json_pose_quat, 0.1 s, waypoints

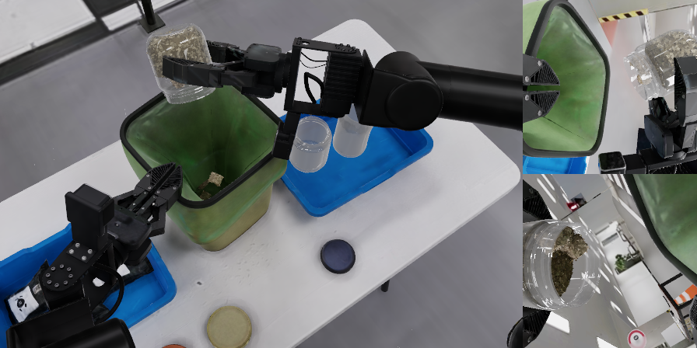R 649 58 405, 69 73 2, -63 58 53, 84. L 549 132 279, 49 -83 -29, -86 -50 -2, 9. Camera 168 220 953, 40 -26 -88, -55 -83 0
{"right": {"position": [0.649, 0.058, 0.405], "rotation": [0.555, -0.090, 0.694, 0.451], "gripper": 0.084}, "left": {"position": [0.549, 0.132, 0.279], "rotation": [0.292, 0.693, -0.404, 0.521], "gripper": 0.009}}

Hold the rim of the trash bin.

{"right": {"position": [0.629, 0.073, 0.425], "rotation": [0.639, -0.220, 0.655, 0.338], "gripper": 0.043}, "left": {"position": [0.548, 0.134, 0.269], "rotation": [0.294, 0.701, -0.401, 0.512], "gripper": 0.008}}
